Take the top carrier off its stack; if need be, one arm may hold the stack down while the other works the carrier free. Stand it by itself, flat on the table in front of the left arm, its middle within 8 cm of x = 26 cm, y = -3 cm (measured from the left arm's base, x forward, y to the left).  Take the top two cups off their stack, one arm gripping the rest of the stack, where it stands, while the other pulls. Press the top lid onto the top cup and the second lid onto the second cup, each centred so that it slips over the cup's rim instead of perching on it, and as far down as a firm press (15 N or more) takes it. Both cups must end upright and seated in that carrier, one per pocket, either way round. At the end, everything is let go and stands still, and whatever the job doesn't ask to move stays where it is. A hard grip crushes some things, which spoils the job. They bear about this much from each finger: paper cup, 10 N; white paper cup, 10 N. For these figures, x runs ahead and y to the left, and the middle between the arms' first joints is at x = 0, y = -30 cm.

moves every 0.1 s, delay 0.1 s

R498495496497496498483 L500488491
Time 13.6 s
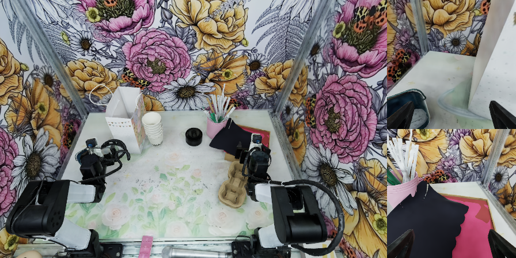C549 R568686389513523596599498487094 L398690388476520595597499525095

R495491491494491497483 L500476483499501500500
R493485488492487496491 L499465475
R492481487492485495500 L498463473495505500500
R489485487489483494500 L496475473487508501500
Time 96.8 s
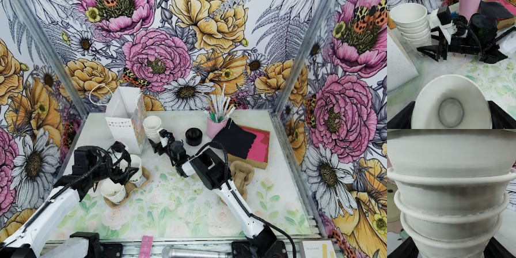C549 R453707419432497573573499568076 L437683362555557561575498434088

L505492498508506496500
L506491498508506496500
L507488499508506497500
L508486500508506497500
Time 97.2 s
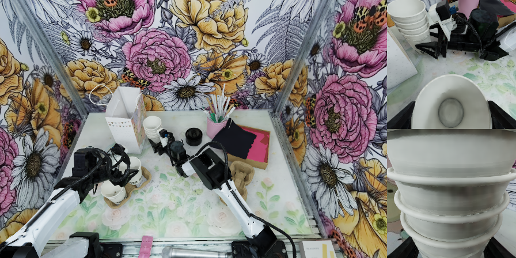C549 R453707419432497573573499568076 L437685361556557560574498433088

L508486500507505496500
L508486500507505496500
L508486500507505496500
L508486500507505496500
L507486500507505496500
L507486499507505496500
L507487499506505496500
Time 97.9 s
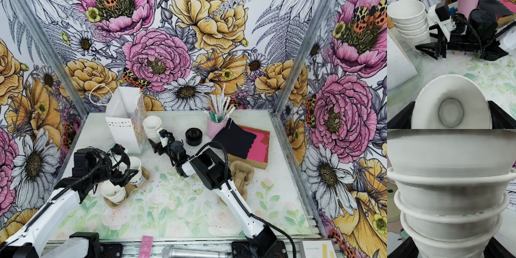C549 R453707419432497573573499568076 L437685361556556561574498433088

L507487499506505496500
L507487499506504496500
L507487500506504496500
L507487500506504496500
L507487500506504496500
L507487499506504496500
L507487500506504497500
L506488499506504497500
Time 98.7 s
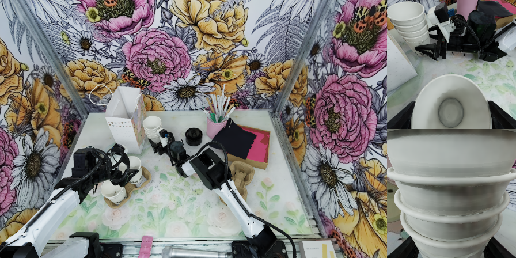C549 R453707419432497573573499568076 L437684361557555561574498432088

L506490499505504497500
L506490499505504497500
L505491499505503497500
L505491499504503498500
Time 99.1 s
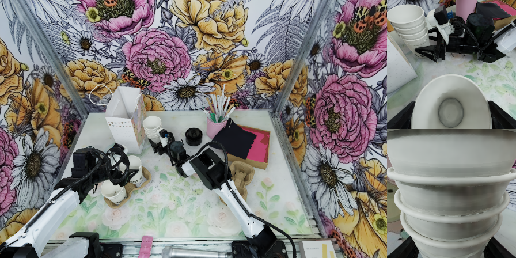C549 R453707419432497573573499568076 L437684361558554561573499432088

L505491499504503498500
L505491499504503498500
L505491499504503498500
L505491499504503498500
L507491499505503497500
L508491499505502497500
L506494500504501498500
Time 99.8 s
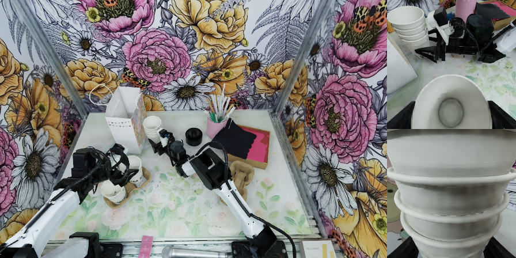C549 R453707419432497573573499568076 L437683361558553561573499432088

L503498500501500499500
L500501501500499500500
hold
hold
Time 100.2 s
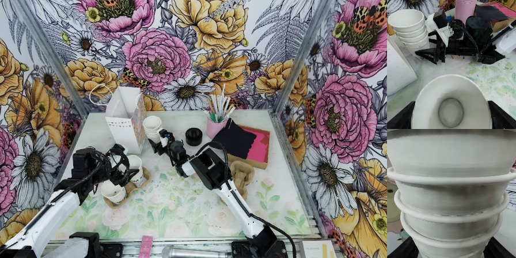C549 R453707419432497573573499568076 L438683361558553562573500432088

hold
hold
hold
hold
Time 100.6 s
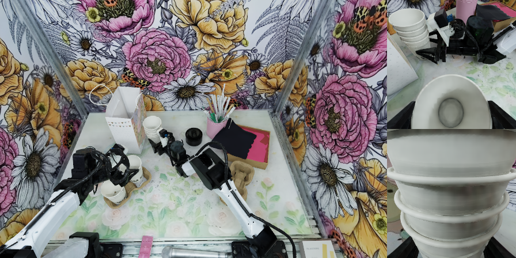C549 R453707419432497573573499568076 L438683361558553562573500432088

hold
hold
hold
hold
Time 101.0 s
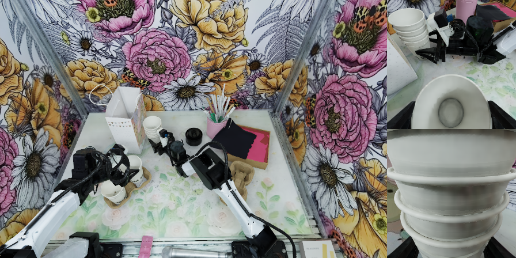C549 R453707419432497573573499568076 L438683361558553562573500432088

hold
hold
R500500500500500500514 L501505501
R500500500500500500508 L501509501501500500500
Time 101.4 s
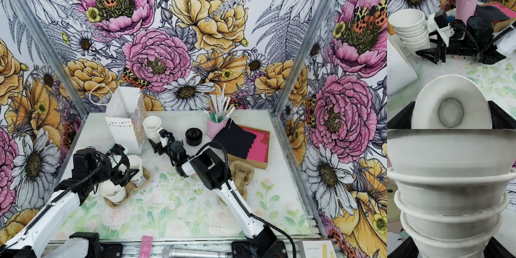C549 R453707419432498573573499568078 L438683362558552562573500432088

R509492489497500497500 L500513502
R519481478495500496500 L500512502
R523470473495499495500 L499509503
R525450477496501496500 L499511502
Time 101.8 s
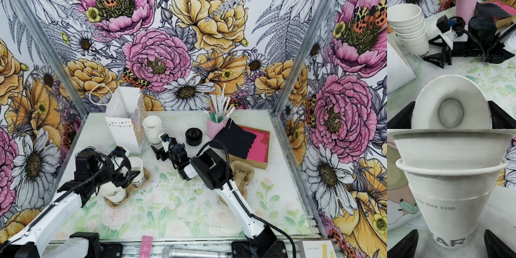C549 R458716414433514573573500568084 L438687361558552562573500432088

R525444479496502496500 L500512502
R522448485497503498500 L499510502
R525451494496507498500 L500511502
R530457501494512498500 L500512502501500500500
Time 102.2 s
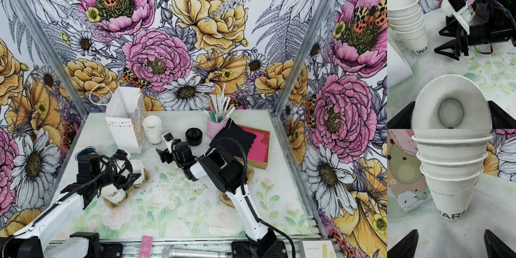C549 R466709406436528572575501567084 L438692361558553562573499432088

R535462505491516498500 L500509502
R537460509491519499500 L500504502
R537460512491520499500
R537461512490520499500
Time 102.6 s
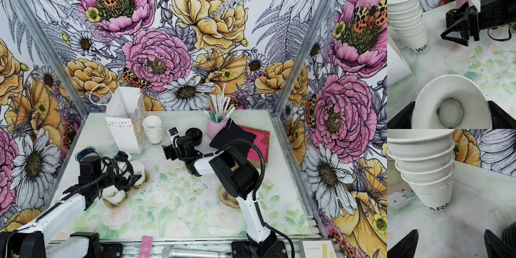C549 R476704405449542575584503555084 L438694361558552562573500432088

R537459514491521499500
R536455514492521500500
R535454513492521500500
R536455512492521500500
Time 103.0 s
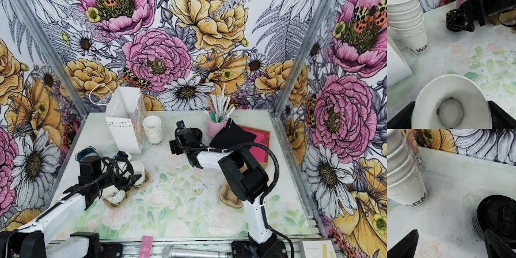C549 R487701408468557576593504536084 L438694362558552563573500432088

R536459513491521499500
R534464512492520499500
R525468510495516500500
R517481510497512500500
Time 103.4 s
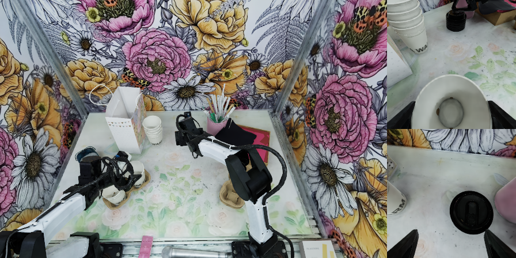C549 R497695411486567573599502517084 L438695362558552563573500432088

R511492510498509501500
R507497513499507501500
R506498514500506501500
R503493515502505502500
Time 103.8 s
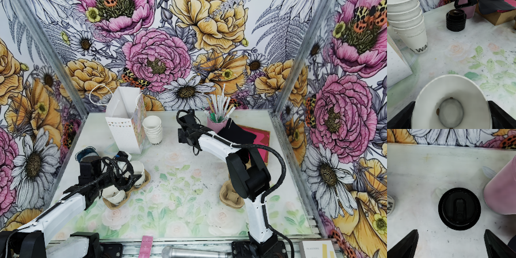C549 R501696412494573568600500509084 L438695362558552563573500432088

R501489516504504503500
R500487517505504503500
R501487517505504503500
R500487516505504503500
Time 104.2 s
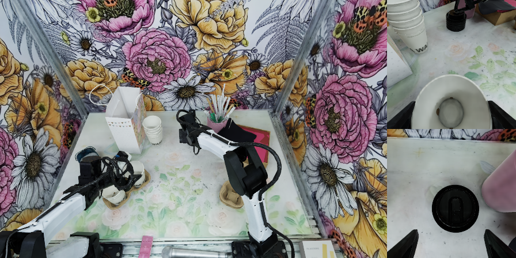C549 R502699413497575566600499506084 L438695362558552563573500432088

R499485515505503503500
R498483514506502504500
R498481513506502504500
R498481512507502504500
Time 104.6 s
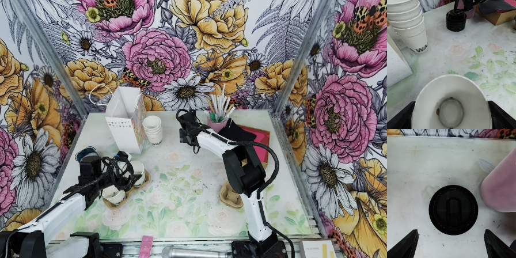C549 R503700414499576565600498504084 L438695362558552563573500432088

R497481512507502504500
R497481513507501504500
R496481513507501504500
R496481513507501504500
R496481513507501504500
R496481513507501504500
R496481513507501504500
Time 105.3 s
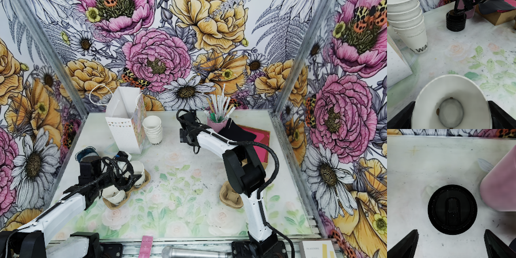C549 R503700414499576565600498503084 L438695362558552563573500432088

R497483512507501504500
R498487509505501503500
R498491506504501502500
R498492504503500501500
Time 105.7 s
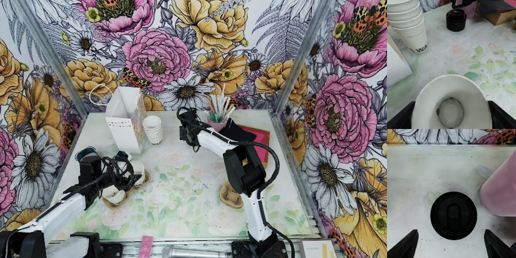C549 R503697416498574567600500502084 L438695362558552563573500432088

R498493503
R498493503
R498493503
R498493503
R498493503
R498493503
R498493503
R498493503
R498493503
R498494502
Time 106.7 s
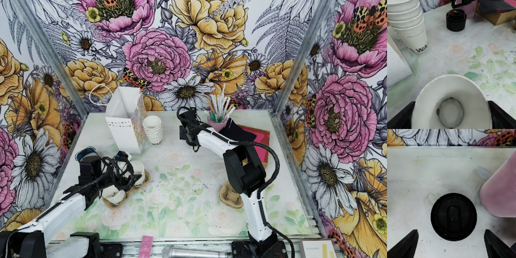C549 R503697416498573568600500502084 L438695362558552563573500432088

R499495501
R499496501
R499497500
R502506508 L499500500500500500514
R505516515 L500500500500500500507
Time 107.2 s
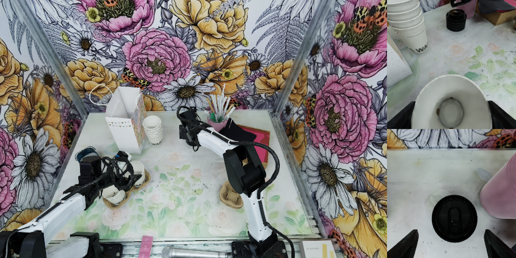C549 R503696417498573569600501502084 L438695362558552563573500432089

R505523518 L500494500499500500505
R503529517 L500488499
R498524511 L499474500
R494515507 L499460501
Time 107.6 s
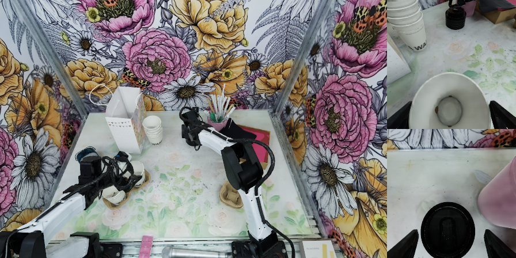C549 R505702422500572569600500500084 L438694361558554561573498432094

R493506504500497502500 L494452499500498500500
R494502503500497502500 L489454493495495501500
R495503501 L486463489492494502500
R496505500 L476478484486489503500
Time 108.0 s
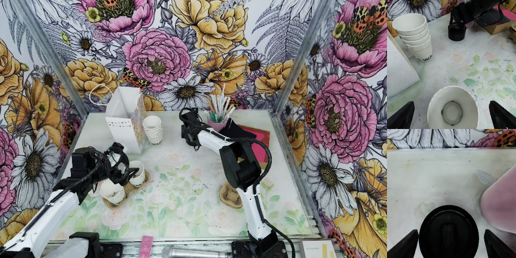C549 R505704423499572570600501500084 L437679362557552564574501433094

R496507499 L468491479481485504500
R497507499 L461499476478482505500
R497507499 L460499474477481505500
R497507499 L461499473477480505500
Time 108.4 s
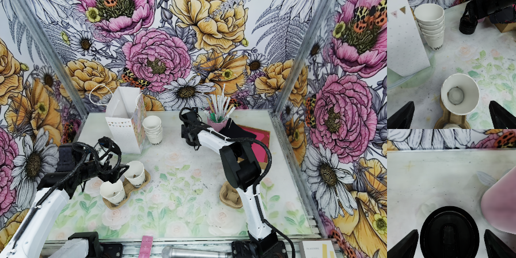C549 R505703424499571570600501500084 L427674359545563563583495445094

R496507499 L462499473477480505500
R496507499 L462501473476480505500
R497506499 L461502473476480506500
R497505499 L461501472477480506500
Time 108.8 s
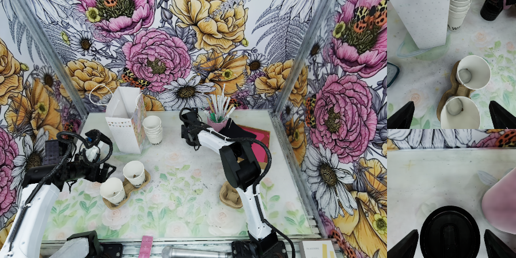C549 R504704424499572570600501501084 L415672353529577557593492465094

R498504499 L461500471477480506500
R498504499 L461498471477480505500
R498504499 L462498471477480505500
R498504499 L475499476483486504500
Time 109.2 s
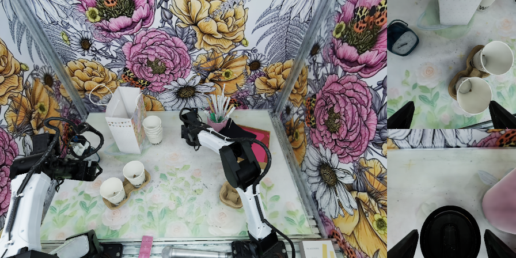C549 R504704424498572569600501501084 L402671348513589544599492486094

R498504499 L478499476485487503500
R498504499 L480498478486488503500
R499503499 L477495480486487503500
R499503499 L484496485489491503500
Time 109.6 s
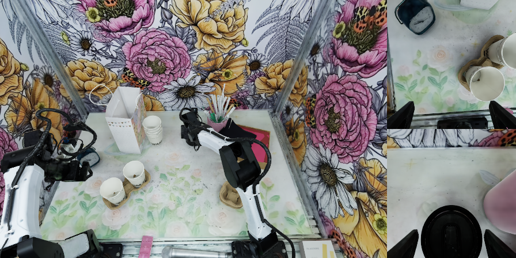C549 R504705424497572569600502502084 L395671344504594532600495500094

L487496485491492502500
L489497485491492502500
L488496487492492502500
L489496488492493501500
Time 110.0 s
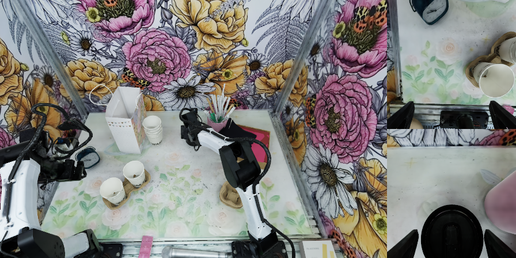C549 R504705423497572569600502502084 L390670341500597525600498508094

L491496488493493501500
L491496488493493501500
L492496489494494501500
L493496490494494501500
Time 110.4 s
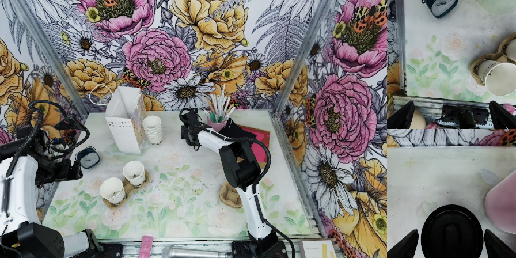C549 R504705423497573569600502502084 L387670340497598520599501513094

L495497491495496501500
L498497492497497500500
L499497493497498500500
L500497493498498500500
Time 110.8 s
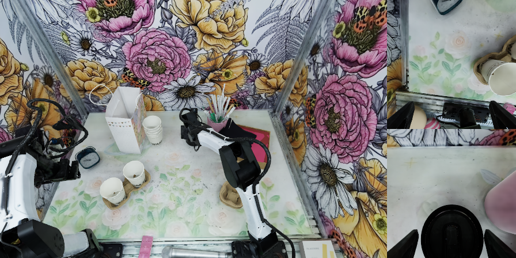C549 R504705423497572569600502502084 L385670339495598517599502515094

L500497493498498500500
L500497494
L500497494
L500497494
L500497494
L501497494
L500497495
L500497496
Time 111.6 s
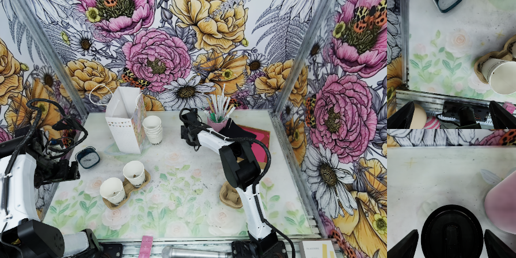C549 R504705423497573569600502502084 L385670338495599516599502516094

L500498497
L500498498
L500498498
L500498498
L500498498
L500498498
L500498498
L500498498
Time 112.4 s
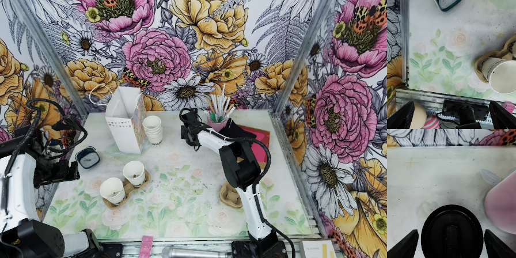C549 R504705423497573569600502502084 L385670338495599516599502517094

hold
hold
hold
hold
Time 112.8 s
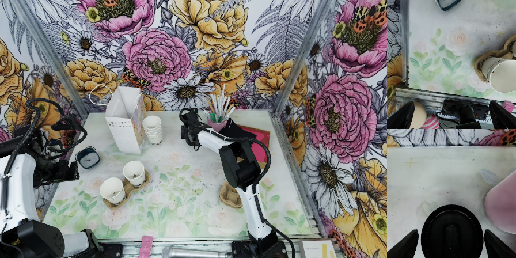C549 R504705423497572569600502502084 L385669338495599515599502517094

R501502500
R502505500500501499500
R501502500
R501499500
R501498500
R502497500
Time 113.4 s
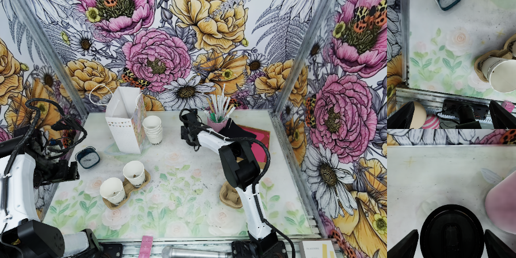C549 R504706424497573569600502502084 L385669338495599515598502517094

R502497500
R502497500
R502497500
R502497500
R502497500
R502497500
R501497500
R501497501
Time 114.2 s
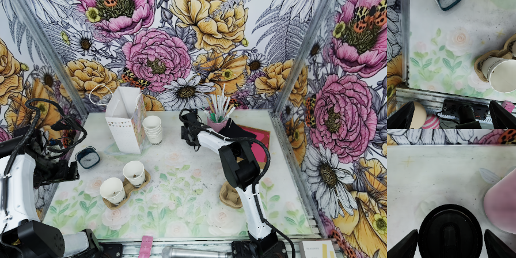C549 R504706423498573569600501502084 L385669337495599516598502517094

R500496501
R499496501
R499496501
R499495502
R499496502
R499496502
R498495502
R499495502
R499495502
R499495502
R498495502
R498495502
R499495502
R499496502
R499496502
R498496501501499501472
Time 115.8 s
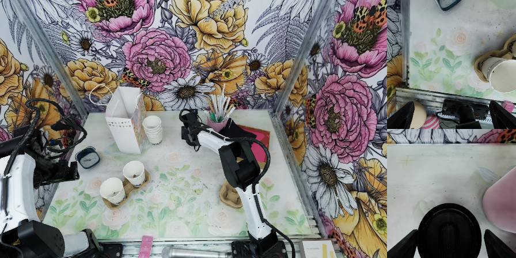C549 R505706423499573568600500501084 L385669337495599516598502517094

R498496501501499501472
R498497501501499501485
R498497501501499501490
R498497501501500502491
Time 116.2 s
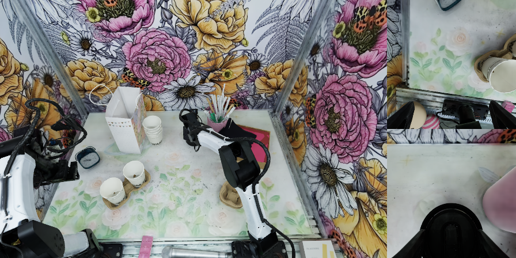C549 R505706423499573568600500501066 L385669337495599516598502517094

R498497501501500502491
R498485502503499503490
R498473502505499504490
R495459494506499504490
R491445486506499504490
R487435468504499503490
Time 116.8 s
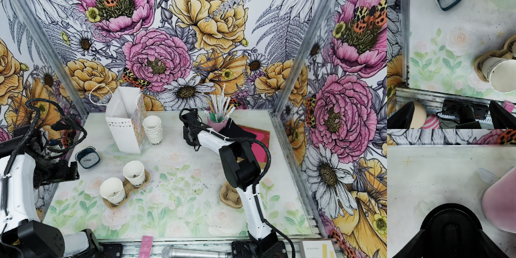C549 R505704423499572569600500501066 L385669337495599516598502517094

R482435452501498502490
R472443444498493500490
R467453443496488498490
R468466455496484497490
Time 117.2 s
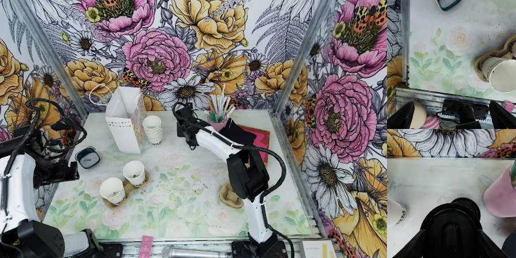C549 R496684411493570571600502507066 L385669337495599516598502517094

R469470467498481498490
R474472477499482500490
R471470476500481501490
R467467474501480502490
